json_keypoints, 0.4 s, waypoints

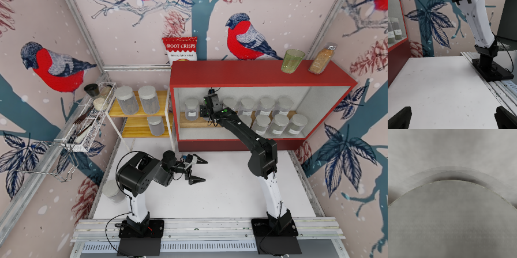R 572 -32 247, 84 5 -53, 6 -100 1, 80. L 224 12 151, -17 -99 0, -99 17 2, 91. Camera -123 66 883, 65 0 -76, -1 -100 0
{"right": {"points": [470.4, -37.5, 310.9, 568.4, 18.2, 246.1, 574.9, -81.6, 247.3]}, "left": {"points": [243.8, 130.6, 151.7, 169.0, 21.6, 152.5, 278.6, 3.1, 150.1]}}

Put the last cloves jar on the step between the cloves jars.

{"right": {"points": [472.0, -36.8, 309.6, 571.2, 15.0, 245.8, 576.5, -78.5, 246.9]}, "left": {"points": [243.8, 130.6, 151.9, 168.7, 21.6, 152.7, 278.9, 3.0, 150.3]}}
